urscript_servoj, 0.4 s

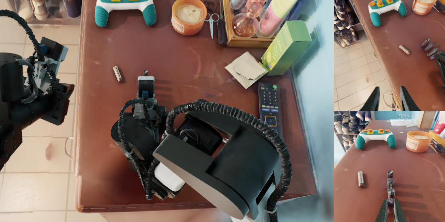R joints 50 118 31 60 48 20, 344 -20 40, 96 -3 -29, -3 -100 1, 9. L joints -8 69 33 -7 13 11, 325 148 122, 68 -32 -66, -42 -91 1, 30. Camera 10 -6 732, 39 -8 -92, -4 -100 7
servoj([0.8670, 2.0533, 0.5396, 1.0537, 0.8454, 0.3477]) # right
rq_move(230) # right
servoj([-0.1380, 1.1992, 0.5794, -0.1231, 0.2227, 0.1943]) # left
rq_move(174) # left

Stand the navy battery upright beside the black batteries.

servoj([0.8672, 2.0655, 0.5338, 1.0675, 0.8353, 0.3354]) # right
rq_move(147) # right
